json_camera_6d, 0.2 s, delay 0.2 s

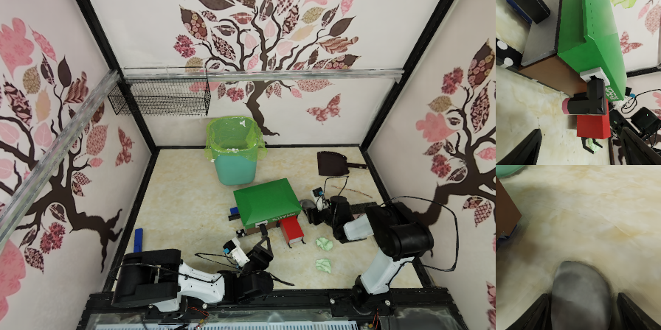R 279 183 987, -35 -20 92, 90 -34 27, 68. L 45 289 796, 34 -48 81, 46 -66 -59, 79. Camera 889, -1 -64 -76
{"right": {"position": [0.279, 0.183, 0.987], "rotation": [-0.260, -0.919, -0.298, 0.900, -0.342, 0.270], "gripper": 0.068}, "left": {"position": [0.045, 0.289, 0.796], "rotation": [-0.819, -0.574, -0.002, 0.465, -0.662, -0.589], "gripper": 0.079}}

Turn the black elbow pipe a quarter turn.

{"right": {"position": [0.280, 0.171, 0.966], "rotation": [-0.273, -0.920, -0.282, 0.894, -0.351, 0.280], "gripper": 0.069}, "left": {"position": [0.049, 0.285, 0.794], "rotation": [-0.834, -0.551, 0.011, 0.437, -0.674, -0.595], "gripper": 0.080}}
